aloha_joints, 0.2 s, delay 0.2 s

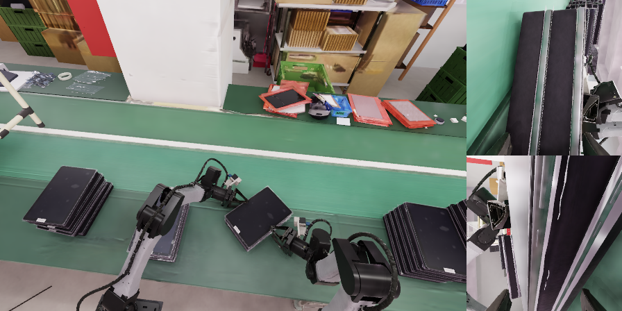R joints 1 105 15 62 -51 63, 304 -170 51, 53 80 -29, -10 -29 -95, 61. L joints -23 143 95 2 71 -39, 425 -41 45, -16 -96 -24, -15 -22 96, 61. Camera -42 -14 890, 66 4 -75, 10 -99 3
[-0.398, 2.500, 1.656, 0.028, 1.237, -0.673, 0.66, 0.026, 1.836, 0.268, 1.075, -0.895, 1.096, 0.66]

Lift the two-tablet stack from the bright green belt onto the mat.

[-0.398, 2.475, 1.648, 0.041, 1.207, -0.683, 0.67, 0.036, 1.869, 0.288, 1.079, -0.889, 1.103, 0.66]
